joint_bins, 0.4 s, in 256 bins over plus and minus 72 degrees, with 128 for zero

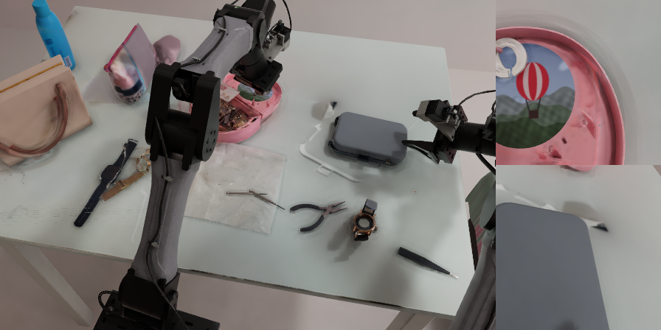R joints -7 133 101 -34 -62 -89, 520 -141 85, 30 86 -42, 91 -14 38, 65. L joints -2 134 123 -58 5 16, 542 197 88, 35 -10 -93, -32 -95 -2, 31. Camera -188 -3 843, 55 18 -81, 30 -95 -1

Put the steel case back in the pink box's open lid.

128 128 128 128 128 128 179 130 139 131 139 129 128 73
